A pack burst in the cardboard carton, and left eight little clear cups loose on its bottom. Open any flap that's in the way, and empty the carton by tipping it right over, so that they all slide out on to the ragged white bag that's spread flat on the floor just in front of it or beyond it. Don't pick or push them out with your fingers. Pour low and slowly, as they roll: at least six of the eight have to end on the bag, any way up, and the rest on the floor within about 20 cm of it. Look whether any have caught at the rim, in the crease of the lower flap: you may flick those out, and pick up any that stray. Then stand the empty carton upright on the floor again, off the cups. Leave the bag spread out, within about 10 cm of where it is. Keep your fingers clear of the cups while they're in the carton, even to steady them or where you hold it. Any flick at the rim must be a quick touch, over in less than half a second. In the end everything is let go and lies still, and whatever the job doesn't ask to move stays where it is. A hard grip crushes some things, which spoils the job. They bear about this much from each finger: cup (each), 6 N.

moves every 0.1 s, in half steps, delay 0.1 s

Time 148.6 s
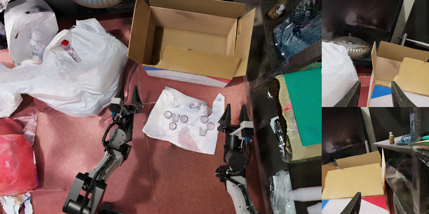C584 R546739272510491599597522492049 L452743289508491599597478490050

R511498504 L504486501505502497500
R509498505 L502488501
R505498504 L502488501
R503498503 L502490501
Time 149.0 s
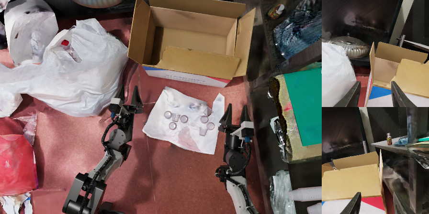C584 R547739272512491599597520490049 L452742289510490599597477488050

L501492503
L499494502
L499496502
R499504502 L499496502
R499504502 L499496502
R499504502
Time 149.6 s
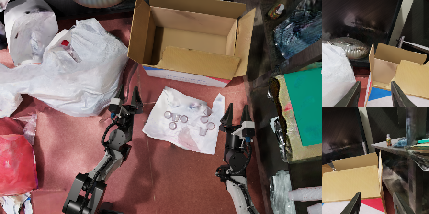C584 R548738272513490599597520490049 L452741289510489599596476488050

R499506502
R500506500
R498506499
R497506501
R497506501
R498506499
R498506499
R497506501
R498506499
R498504499
hold
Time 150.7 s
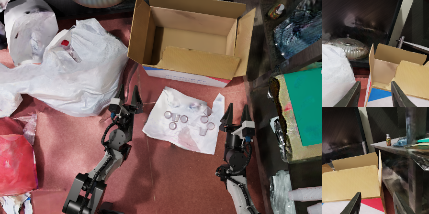C584 R548739272513491599597520489049 L453741289510488599596477488050

hold
hold
hold
hold
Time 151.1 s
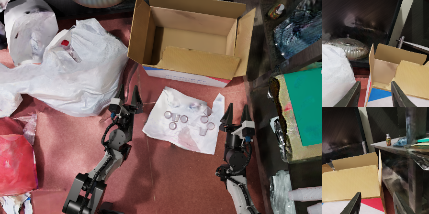C584 R548739272513491599597520489049 L453741289510488599597477488050

hold
hold
hold
hold
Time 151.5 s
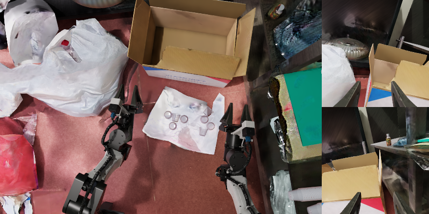C584 R548739272513491599597520489049 L453741289510488599597477488050

done
